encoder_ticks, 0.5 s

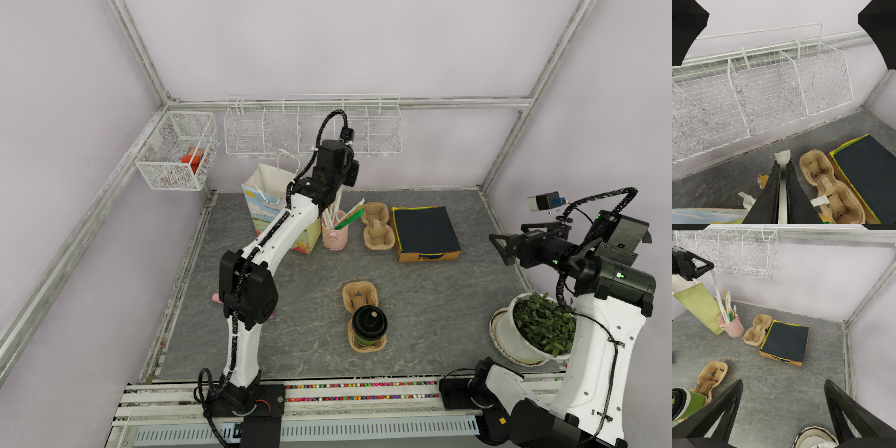R joints -29 56 78 -60 -40 -26, 263 -329 351, 83 27 -49, 29 -96 -3, 87. L joints -29 116 116 -18 -10 2, 547 27 335, 90 -31 -32, -35 -93 -8, 6. Camera -119 76 875, 63 -2 -78, -3 -100 0
1715,2691,2933,1362,1594,1747,87,1717,3367,3369,1839,1934,2067,6

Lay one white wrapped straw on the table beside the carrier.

1717,2686,2940,1386,1562,1748,88,1717,3367,3369,1839,1934,2067,5
